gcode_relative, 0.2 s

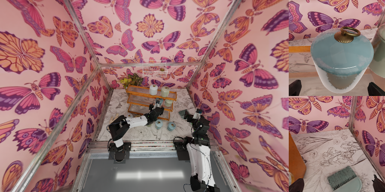R 225 -354 226, 94 -20 -26, -21 -98 0, 94. L 333 -59 192, 90 -30 -31, -32 -95 -1, 93. Camera -114 70 893, 63 0 -77, -1 -100 -1

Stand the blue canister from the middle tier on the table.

T2 G91 G1 X13.8 Y-5.6 Z1.4 A-0.1 B-0.1 C-0.2 S94.4
